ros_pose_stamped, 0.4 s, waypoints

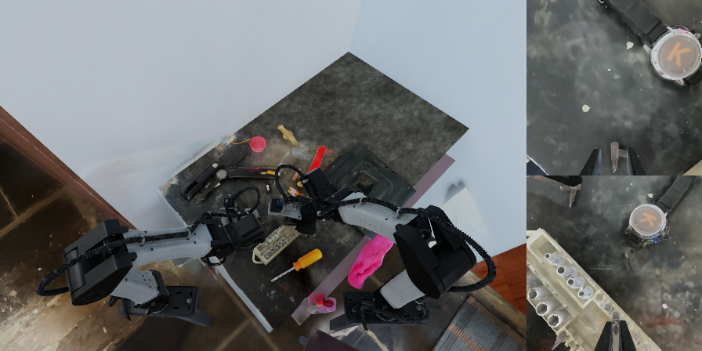R 224 -47 56, 2 59 -81, 100 -3 0, 5. L 180 115 38, 40 2 -92, 6 -100 1, 20. Camera -107 -3 936, 49 3 -87, 3 -100 -2
right_pose: {position: {x: 0.2235, y: -0.0467, z: 0.0565}, orientation: {x: -0.683, y: -0.662, z: -0.221, w: 0.216}}
right_gripper: {position: 0.0051}
left_pose: {position: {x: 0.1805, y: 0.1151, z: 0.0384}, orientation: {x: -0.978, y: -0.031, z: -0.206, w: 0.003}}
left_gripper: {position: 0.0196}

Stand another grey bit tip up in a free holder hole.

right_pose: {position: {x: 0.2238, y: -0.0473, z: 0.0543}, orientation: {x: -0.683, y: -0.662, z: -0.221, w: 0.215}}
right_gripper: {position: 0.0000}
left_pose: {position: {x: 0.1813, y: 0.1143, z: 0.0357}, orientation: {x: -0.978, y: -0.034, z: -0.207, w: 0.004}}
left_gripper: {position: 0.0212}
